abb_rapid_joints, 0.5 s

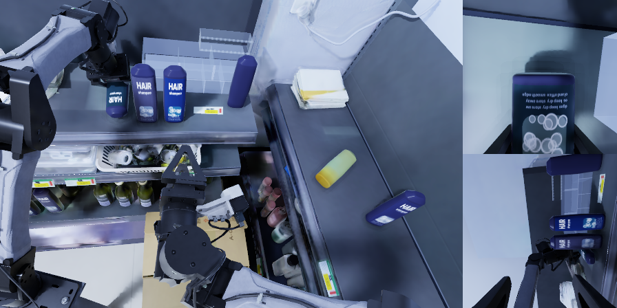R joints 76 95 53 51 62 86, 244 59 286, 97 23 5, 4 7 -100, 66. L joints 5 135 129 -62 2 -21, 543 351 116, 36 0 -93, 40 -91 16, 57. Camera -1 2 698, 58 -4 -82, 21 -96 20
T_ROB_R: MoveAbsJ [75.7,95.0,53.1,50.8,62.3,85.6], vmax, fine, tool0;
T_ROB_R: g_MoveTo 66.5;
T_ROB_L: MoveAbsJ [4.7,134.6,128.7,-62.2,2.5,-21.0], vmax, fine, tool0;
T_ROB_L: g_MoveTo 56.9;

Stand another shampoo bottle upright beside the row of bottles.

T_ROB_R: MoveAbsJ [75.1,95.1,54.5,49.7,61.0,86.6], vmax, fine, tool0;
T_ROB_R: g_MoveTo 65.6;
T_ROB_L: MoveAbsJ [10.2,121.8,122.7,-66.6,7.7,-18.9], vmax, fine, tool0;
T_ROB_L: g_MoveTo 16.1;
